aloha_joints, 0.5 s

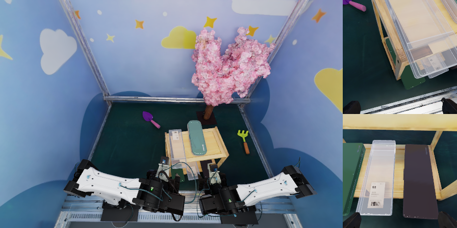R joints 101 61 35 -65 55 91, 109 -146 133, 81 14 -57, 18 -98 1, 91. L joints -101 75 72 -83 -46 -90, 78 70 235, 70 -19 -69, -19 -98 7, 91. Camera -123 57 899, 64 -1 -77, 1 -100 2
[-1.756, 1.314, 1.260, -1.444, -0.797, -1.564, 0.99, 1.757, 1.061, 0.611, -1.143, 0.964, 1.584, 0.99]

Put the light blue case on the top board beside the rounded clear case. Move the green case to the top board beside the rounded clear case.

[-1.859, 1.511, 1.164, -1.311, -0.831, -1.806, 1.00, 1.674, 1.043, 0.897, -1.345, 0.916, 1.428, 1.00]
